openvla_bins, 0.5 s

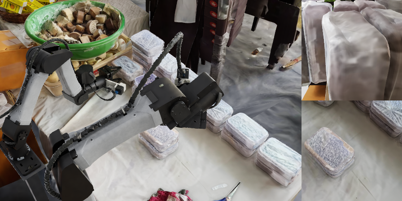R 78 37 839, 7 4 100, 99 7 -7, 93. L -144 -121 1385, 73 -39 56, -6 77 63, 60. Camera 917, 0 -73 -68

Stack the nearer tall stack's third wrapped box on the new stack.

128 128 128 128 128 128 255 132 126 132 129 128 128 164
